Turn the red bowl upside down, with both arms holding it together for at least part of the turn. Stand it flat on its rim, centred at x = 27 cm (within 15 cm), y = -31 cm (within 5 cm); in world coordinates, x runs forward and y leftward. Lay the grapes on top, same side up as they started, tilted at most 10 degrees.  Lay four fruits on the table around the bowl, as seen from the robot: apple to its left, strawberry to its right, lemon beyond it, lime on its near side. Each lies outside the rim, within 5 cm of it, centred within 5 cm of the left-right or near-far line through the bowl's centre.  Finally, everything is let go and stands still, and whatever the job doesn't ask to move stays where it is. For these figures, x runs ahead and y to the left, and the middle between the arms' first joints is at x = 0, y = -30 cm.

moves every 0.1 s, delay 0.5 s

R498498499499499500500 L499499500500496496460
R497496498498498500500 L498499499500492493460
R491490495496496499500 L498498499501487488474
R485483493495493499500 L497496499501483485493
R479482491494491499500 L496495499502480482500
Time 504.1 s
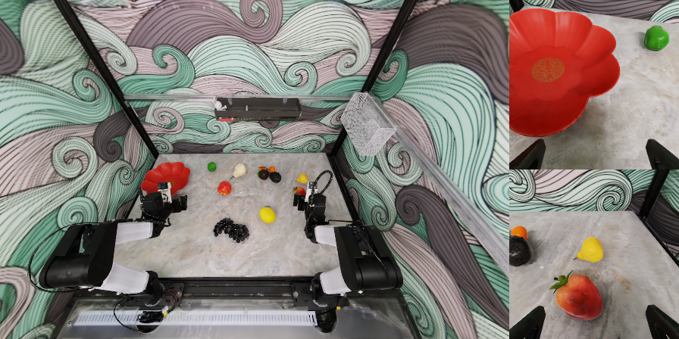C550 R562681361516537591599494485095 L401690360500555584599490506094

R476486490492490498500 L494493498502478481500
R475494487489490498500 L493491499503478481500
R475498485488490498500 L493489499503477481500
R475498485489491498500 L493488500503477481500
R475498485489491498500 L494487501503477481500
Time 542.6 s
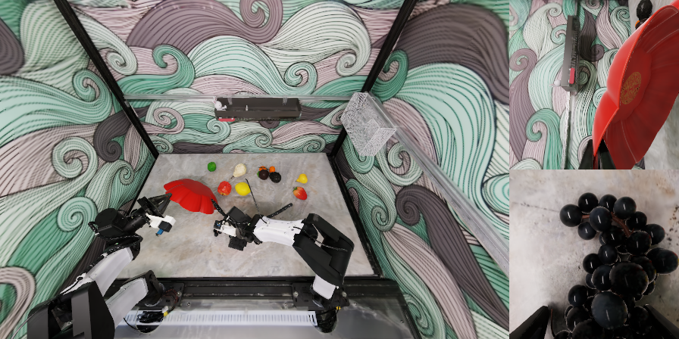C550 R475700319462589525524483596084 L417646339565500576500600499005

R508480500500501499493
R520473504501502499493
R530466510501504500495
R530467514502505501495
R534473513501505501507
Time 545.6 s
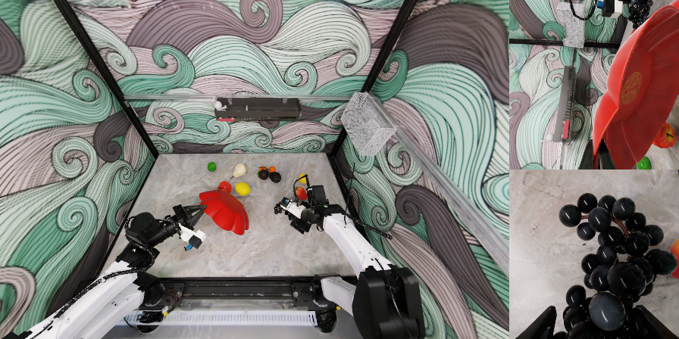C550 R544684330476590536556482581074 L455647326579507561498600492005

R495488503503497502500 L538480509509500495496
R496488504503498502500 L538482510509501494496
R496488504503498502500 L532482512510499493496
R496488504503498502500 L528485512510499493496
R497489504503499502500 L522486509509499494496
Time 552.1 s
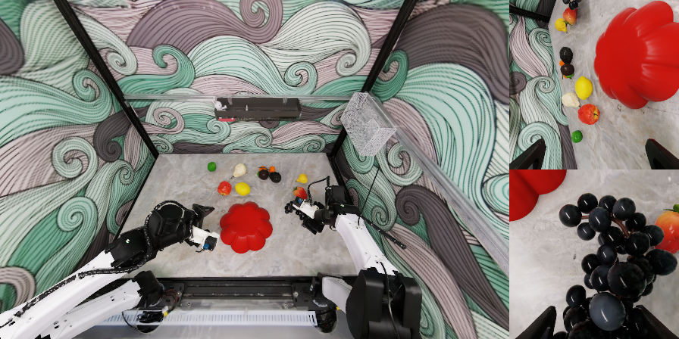C550 R554682329475589538558483580074 L457656317555562556474577441093

L499502499
hold
hold
hold
hold
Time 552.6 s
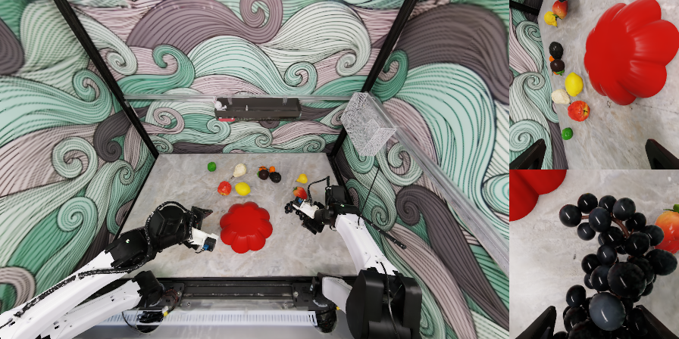C550 R554682329475589538558483580074 L455659315552566554474572436093

hold
R486495499500497500500
R472490498500495500500
R473490498500495500500
R471490497499496501500
R469492495497497500500
R461492493497496500500
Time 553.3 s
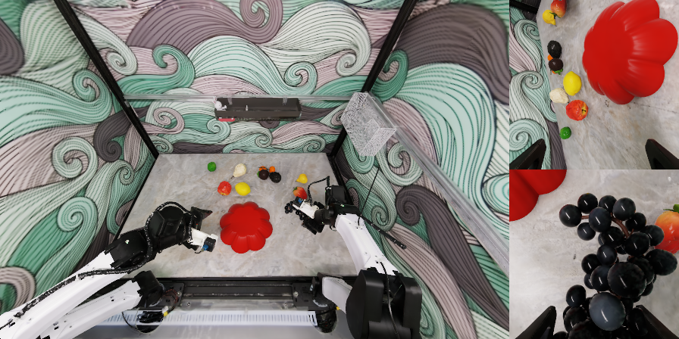C550 R554682329475589538558483580074 L454660315551566554474572436093

R470494494497497500500
R472497494497499500500
R470498495497499500500
R461498495497497499500
R470500497497498499500
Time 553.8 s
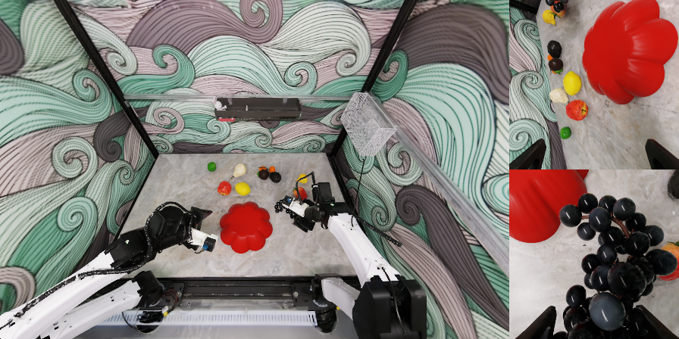C550 R539676329470588537548480586074 L454660315551566554474572436093

R472504499497499499500
R469506499497498499500
R461506500498497499500
R468504502500497500500
R469505504500498500500
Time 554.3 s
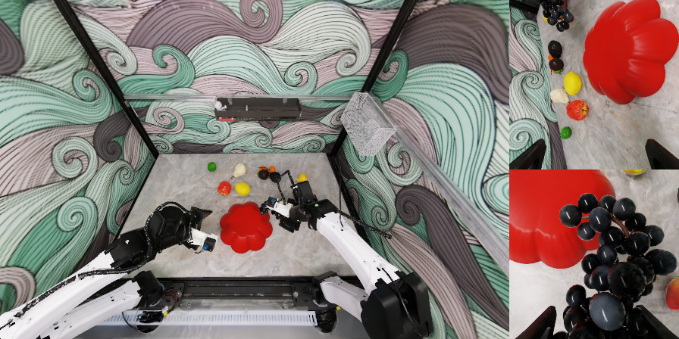C550 R524673327467588534540481590074 L455660315551566555475572436093

R466507504501497500500
R458509504501496500500
R467508503501497500500
R472510505501499500500
R476512506501499500500
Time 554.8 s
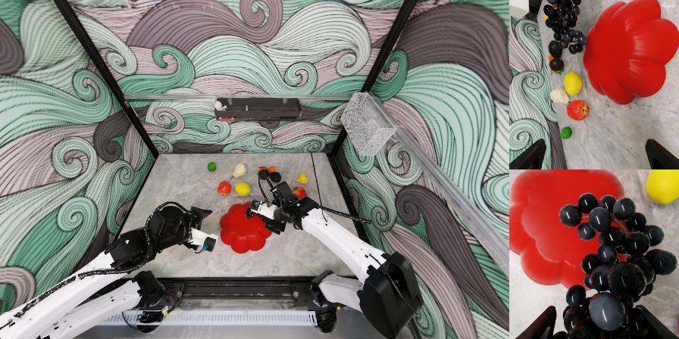C550 R511675325465589529534483592074 L455660315552566555475573436093

R476514505501498500500
R477514503
R485509504
R489509505
R492510505501500500500
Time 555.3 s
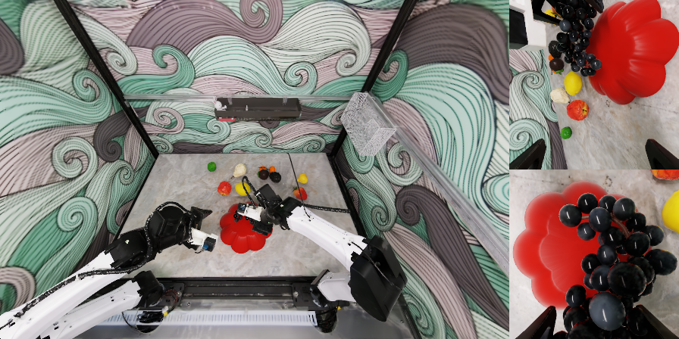C550 R499678325464589527529483594074 L455660315552566555475573436093

R492513504
R494515503
R494515502
R495516501
R496518500
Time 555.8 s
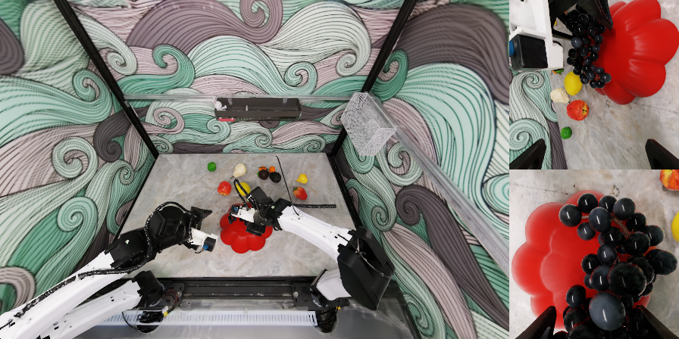C550 R493681325463589526526483595074 L455660315552566555475573436093

R498517499
R501516498
R503514497
R503514497
R503514497
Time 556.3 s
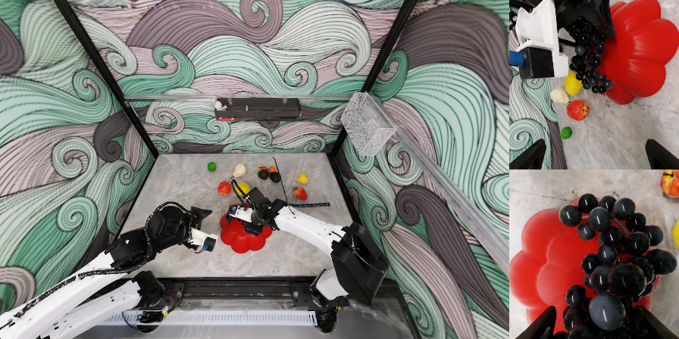C550 R491683326462588527526482595074 L455660315552566555475573436093

R503514497
R503513497
R502508498
R501503499
hold
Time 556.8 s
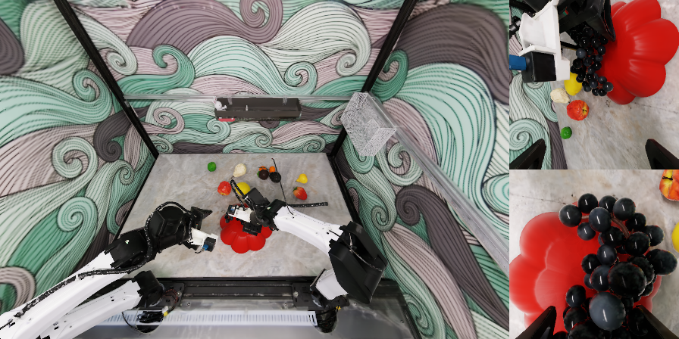C550 R490683327461588528526482595074 L455660315552566555475573436093

hold
hold
hold
R500499500500499500520 L499501504498499501500
R500499500500499500520 L499503508496498501500
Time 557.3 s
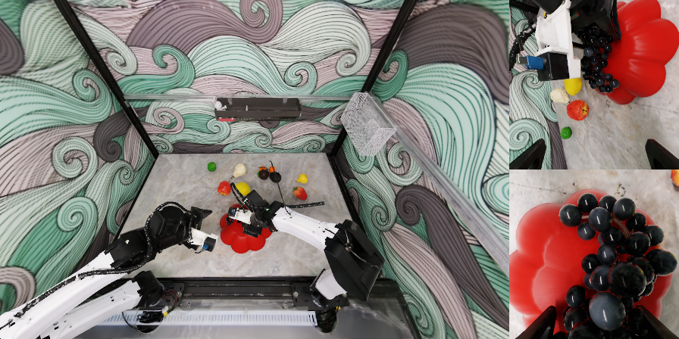C550 R490687326464589526526483595074 L455660315552566555475573436093

R500499500500499500512 L500506519492497502500
L501507529490497501500
R503489498 L503505535489497500500
R505479497 L504504535489499499500
R513467500 L506500535490500498500
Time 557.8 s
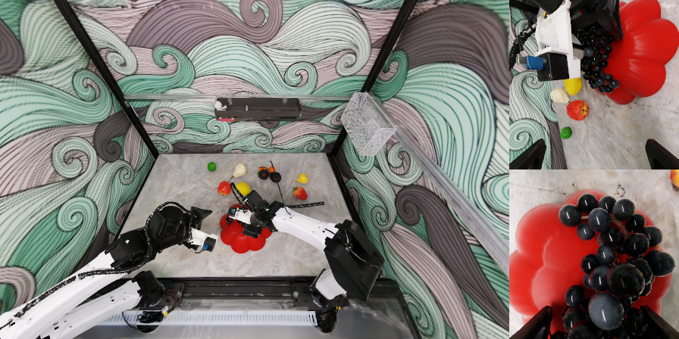C550 R490687326463589526526483595093 L454660316551567555475572435093

R519456504 L507500535490500498500
R516463504 L507499522492501498500
R524473507498499500500 L505502517492502499500
R530482509495497498500 L504503516491501499500
R533483512495497498500 L502505519490500500500
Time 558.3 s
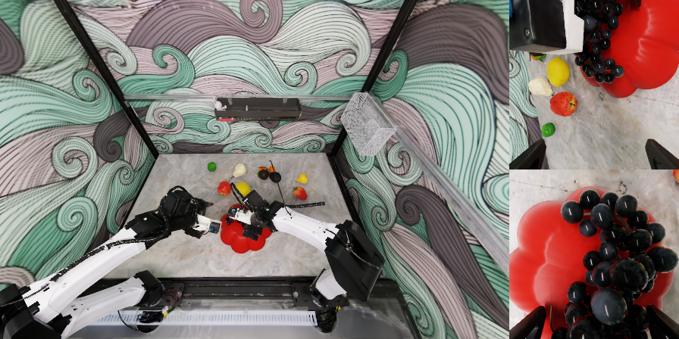C550 R491685325465590525525483595093 L453667329543578547477559422093

R534484515496497498500 L502506519490500500500
R533488513495495498500 L501506517490500500500
R536491515494495498500 L501506517489500500500
R527495510495495498500 L501505512491500500500
R527498509494494498500 L501506511490500500500
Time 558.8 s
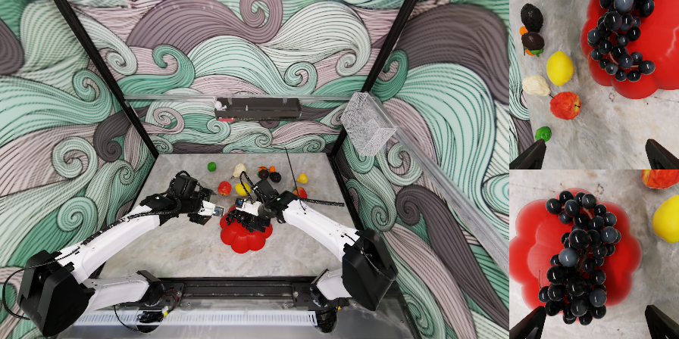C550 R501674332465590527528483594093 L454668340541581541479552417093

R528498510494494499500 L501507511490500500500
R534497516494495499500 L500508516489499500500
R527497512495496499500 L500507512490500500500
R526499509495495500500 L500508510489500500500
R527499510494495500500 L500508511489499500500
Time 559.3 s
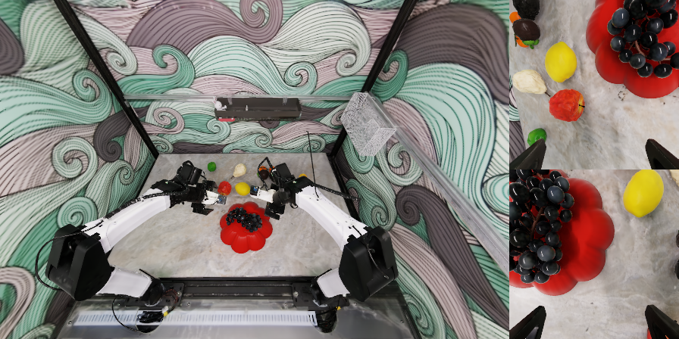C550 R514671339467591525527484595093 L454671348539585535480545413093

R534500515494496500500 L500509515488499500500
R527500511495496500500 L499509510489499500500
R525503509494495500500 L499510509488499500500
R526505509494495500500 L499510509488499500500
R533506515494496500500 L500510513487499499500
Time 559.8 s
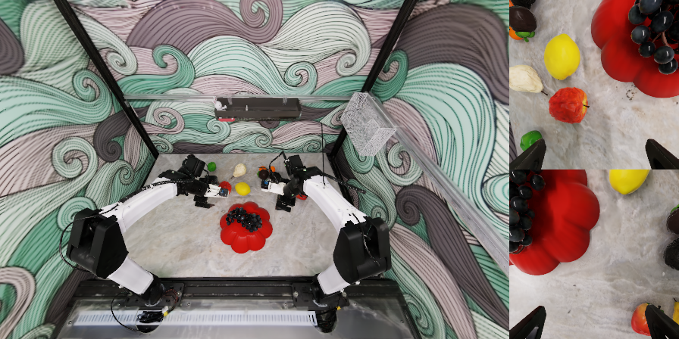C550 R526670347469593521525486596093 L454673356537588529482538409093

R526506509494497501500 L499510508488499499500
R524509508494496501500 L498511506488499500500
R524511508494496501500 L499511507487499500500
R528514512494496501500 L499511511486499500500
R524513508494498501500 L498511507487499500500
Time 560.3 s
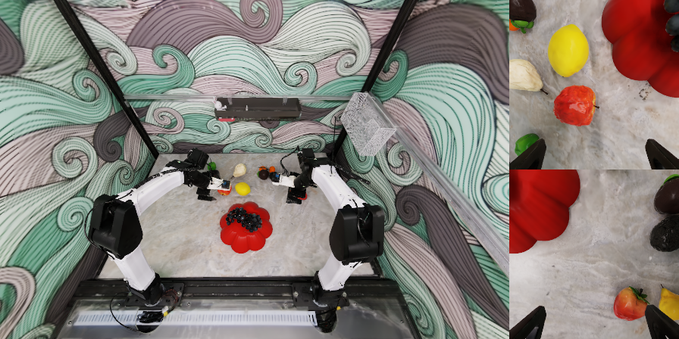C550 R540671357471594519524488596093 L455675364536591523484530406093

R520512505494497501500 L497512501487499500500
R515509503494497501500 L498510497488499500500
R515508504495497501500 L499509499489499499500
R515509501495498501500 L499509499489499499500
R513509498494499501500 L498510498489499499500
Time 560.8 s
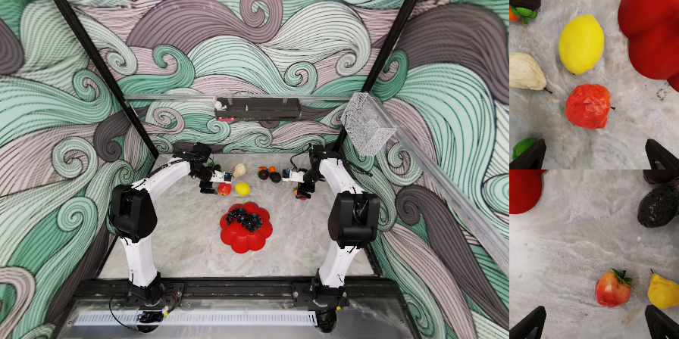C550 R551676364473595516523490597093 L455677373534592518486524404093

R510507497494499501500 L498509496490499499500
R509505498495499501500 L498509495490499499500
R508505497495499501500 L499508495491499499500
R509506496495499501500 L499508496491499499500
R510506496495500501500 L499509496491499499500
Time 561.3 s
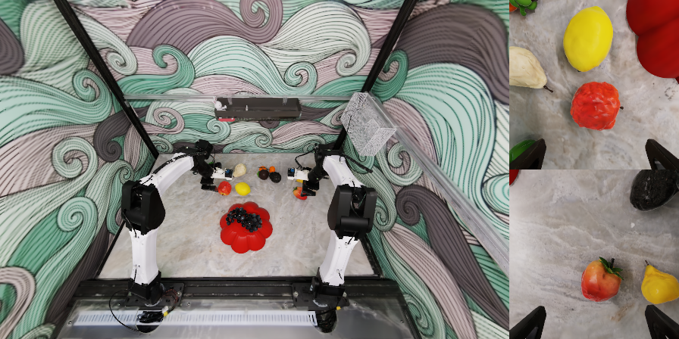C550 R557680368473595514521492597093 L454678376533594513487518403093

R508506495495500501500 L499509495491499499500
R505504494495500501500 L498509493492499499500
R503503493495499501500 L498508491492499499500
R503502493495499501500 L498507492492499498500
R503503493495500501500 L499507492492499498500
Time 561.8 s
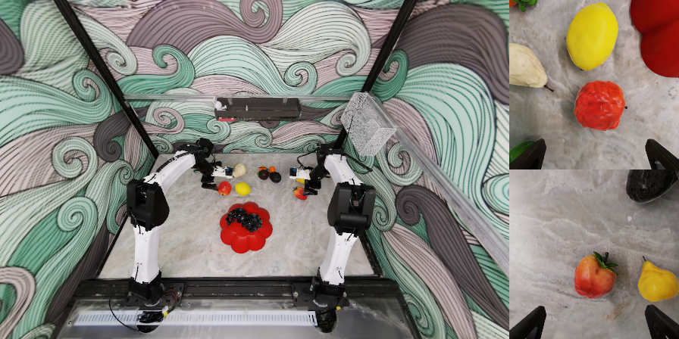C550 R559681370473595514520492598093 L454679377532594511487516402093

R503503492495500501500 L499507492493499498500
R502503493495500501500 L499507493494500499500
R501501495497500501500 L500505495496500499500
R500500497 L501503497
hold
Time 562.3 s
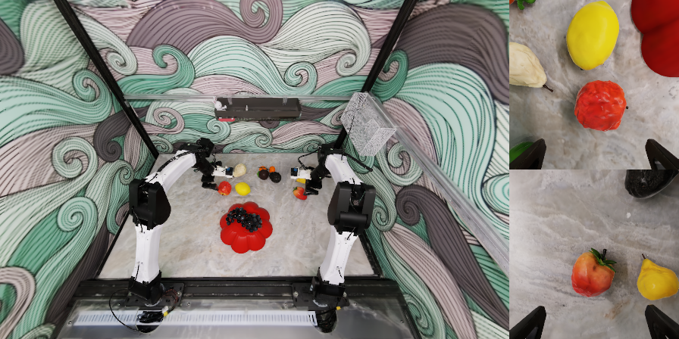C550 R560682370473595513520493598093 L454679377532594509487514402093

hold
L500498501
L500498501
hold
hold
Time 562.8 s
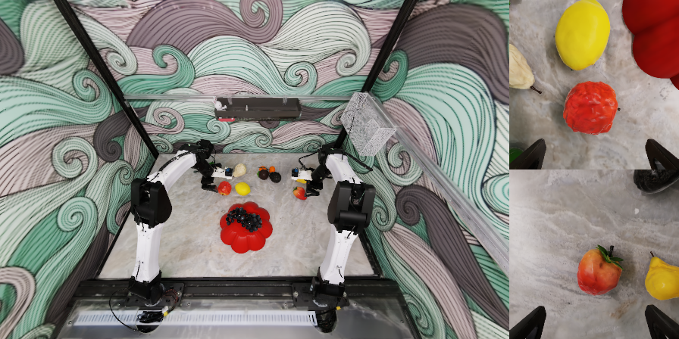C550 R561682369473596509520497598093 L454682375533594504488508401093

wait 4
R499498501
R500498501
R500498502
R498508505 L502509504499500500500
R496518508501499501500 L504520507
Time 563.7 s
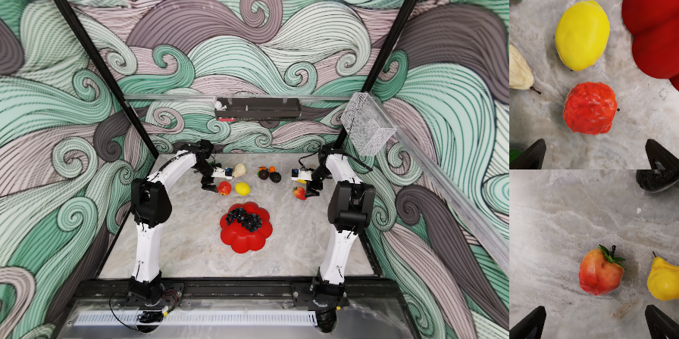C550 R561683368472596508520497598093 L454682375534594504488508401093

R494527508 L507529507498501500500
R492531508 L509536505497501501500
R491533507 L510534502497501501500
R493527506 L508525500
R492523505 L508521498
R491520505 L508521496
R491520504 L509523495497501501500
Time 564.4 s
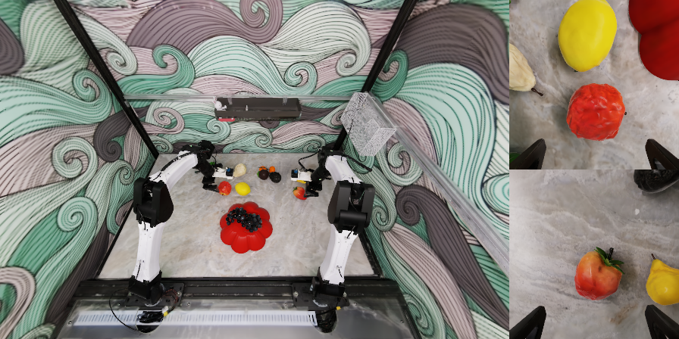C550 R561687369471595510520496598093 L455686378534594504488508401093

R491520503 L508524494497501501500
R492520502 L508524494497501501500
R492519502 L507523493497501501500
R492520501 L508522494497501501500
R492518501 L507520494497502501500
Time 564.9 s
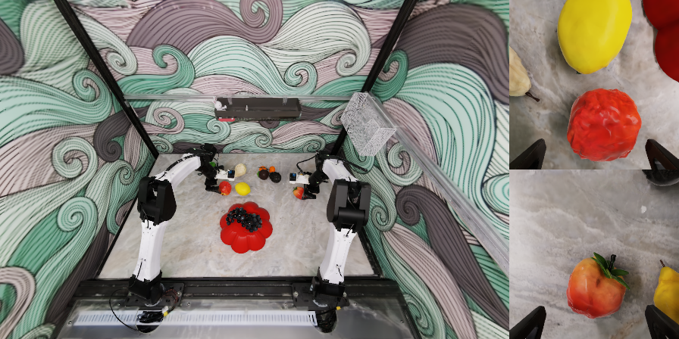C550 R560692371471595511520495598093 L456691380534594505489509401093

R493515500 L506518494497502501500
R494512501 L504516493497501501500
R494511500 L504514493497501501500
R495511499 L504513492497501501500
R495511499 L504512493497502501500
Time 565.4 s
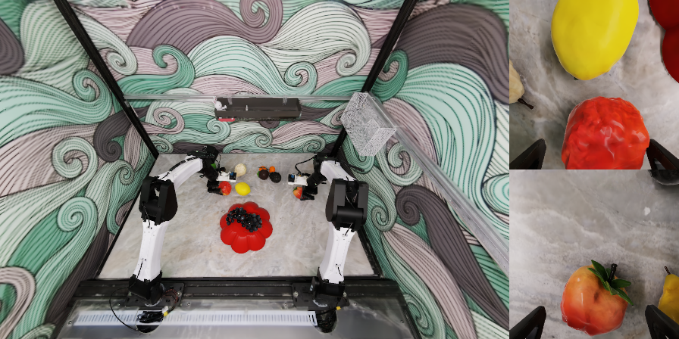C550 R559696371471595511520494598093 L458695380534594505489509401093

R495510499 L503511493497501501500
R497506500 L502508495
L500505497
L500502499
hold
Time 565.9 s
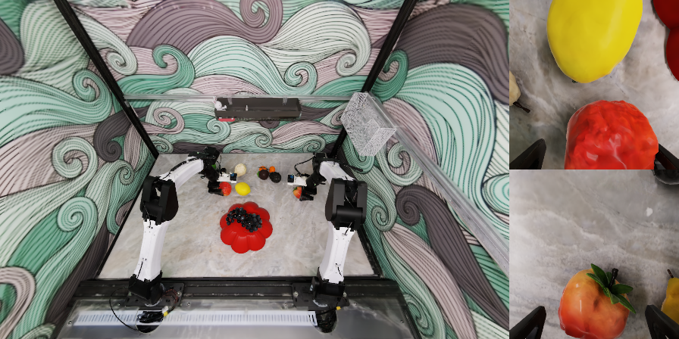C550 R558698372471595510520495598093 L458696379534594504489508401093

hold
hold
R501499500501499500495 L499499500
R501499500501499500495 L499498500
R501499500501499500491 L496492500
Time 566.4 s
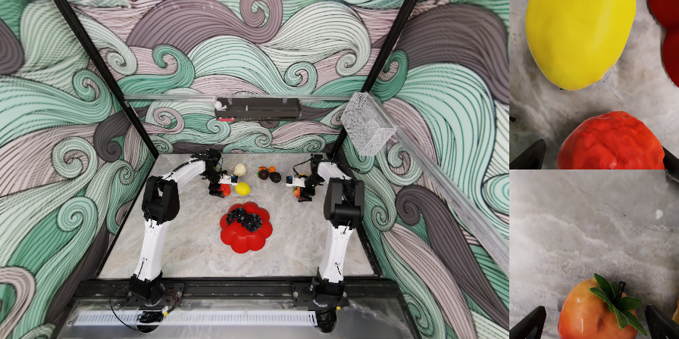C550 R557699371471595509520497598093 L459698378533594502488506401093

R500498500501499500491 L494486500
R500498499500499500491 L492480499
R500498499500499500491 L492474500
R500498499500500500491 L493471500
R500498499500500500491 L492469500503501499500
R499489499500500500491 L492469499504501499500
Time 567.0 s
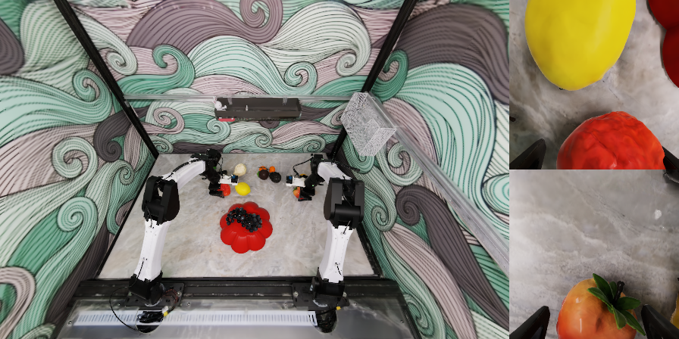C550 R557699372471595509520496598082 L459699377533594501488505401093

R499480498500500500491 L492467500505501499500
R491476486500502500491 L493467500505501499500
R484471477502505500491 L494470499505501499500
R485474480502505500491 L494475499504501499500
R482477481504506500491 L495479500504501499500
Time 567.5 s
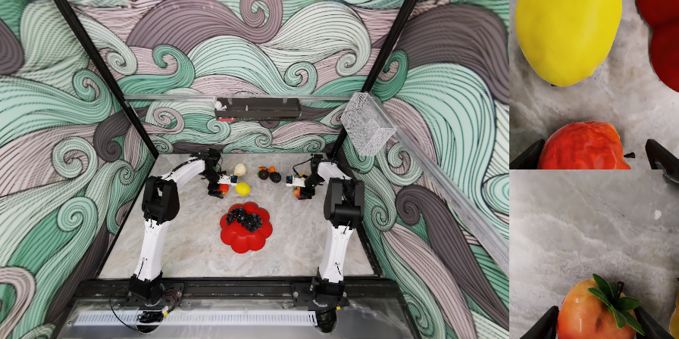C550 R557699372471595509520496598065 L457697376532595498488502401093

R481485481504508500495 L496481500505500499500
R479492471502509500495 L496482500505500499500
R476491473503510500495 L497483500505500499500
R477489476505511500506 L499483504506501498500
R478490476505512499500 L501483504506501498500
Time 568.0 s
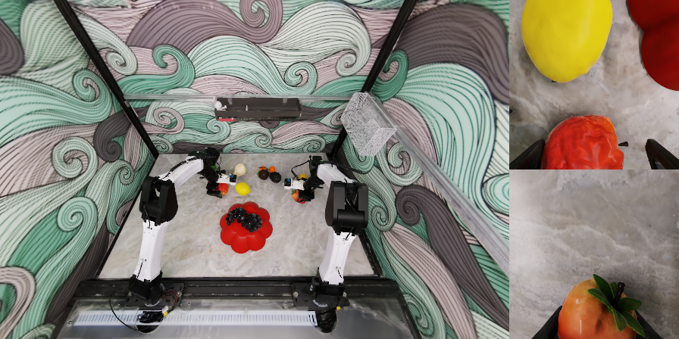C550 R553694364471595507521499598055 L457695375532595498487503401093

R478492475505512499500 L502484505506501498500
R478493476505512499500 L503486505506500498500
R480494478505512499500 L503487506506500498500
R488494490505511498500 L502485506506500498500
R491497494504510498500 L503485506506500498500
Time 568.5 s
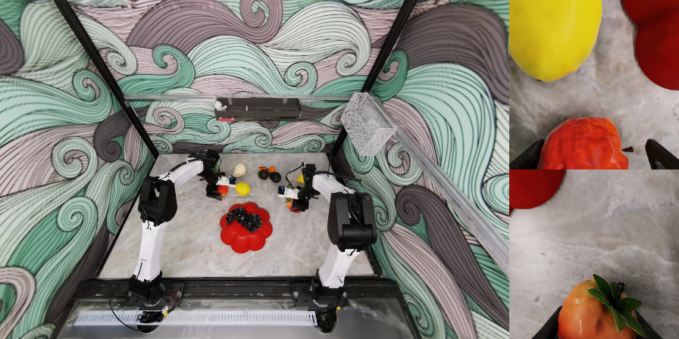C550 R542694347470595507529502596055 L456697373532595497487501401093

R492500496504509498500 L503487506505500499500
R492502492504508498500 L504488505505500499500
R492500493505508499500 L504488505505500499500
R497496501506507499500 L503488504504500499500
R499498506506506499500 L503489503504500499500
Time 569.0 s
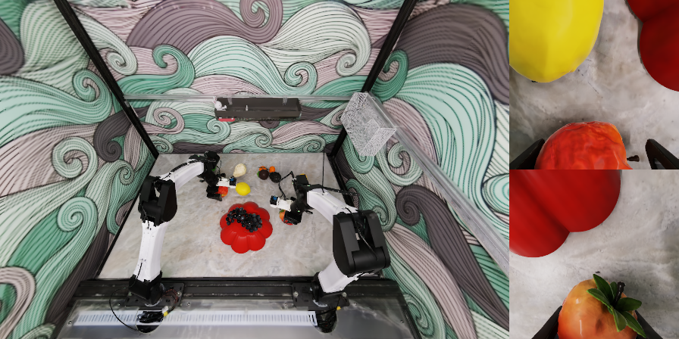C550 R534694336471595510536501593055 L457699373532595498487502401093

R500500508505505499500 L502490504504500499500
R499503506505504498500 L503491503503500499500
R499504505504503498500 L503491504503500499500
R499505505504503498500 L503492504503500499500
R500505506504503499500 L504493504503500499500
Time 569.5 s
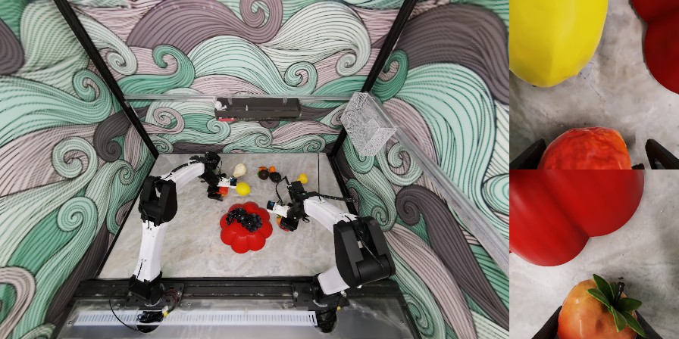C550 R531696330472595511541502591055 L457700374533595499488503401093

R501504506504503499500 L503493503503500499500
R501502507504503498500 L503494502
R501500507504503498500 L502493502
R501499507504503498500 L502492502
R502500506503502498500 L502491502
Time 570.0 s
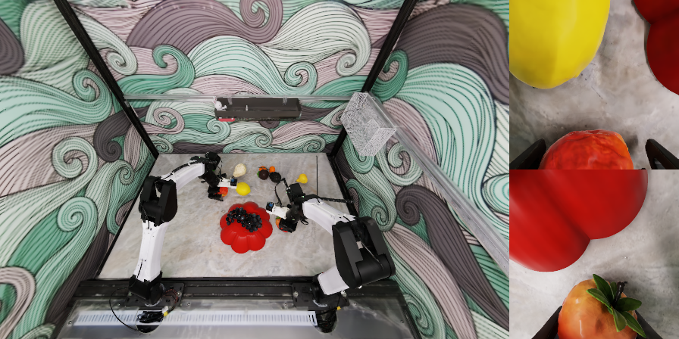C550 R530698329472595512542501591055 L458700374533594500488504401093

R502499506503502498500 L502491502
R502499506503502499500 L501492502
R501499504 L501492502
R500499503 L500492502
L500492502
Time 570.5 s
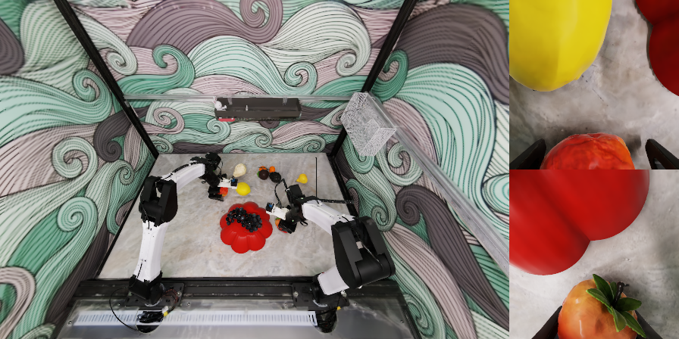C550 R530699330472595513543500590055 L458701374533594500488504401093

L500492502
L500493502
L500495501
L500498501
hold
